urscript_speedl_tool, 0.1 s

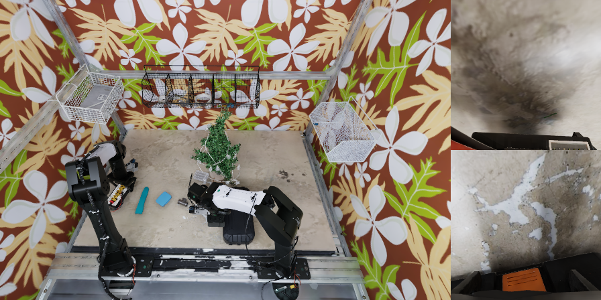R -32 847 343, 9 98 19, 3 -19 98, 82. L -500 865 482, -7 96 -26, 95 -1 -30, 67. Camera 890, 0 77 64, 100 0 0

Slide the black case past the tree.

speedl(in_tool([-0.218, -0.004, 0.054, 0.00, 0.00, 0.00]), a=5) # right
rq_move(29) # right
speedl(in_tool([-0.004, 0.001, -0.004, 0.02, -0.02, 0.03]), a=5) # left
rq_move(13) # left
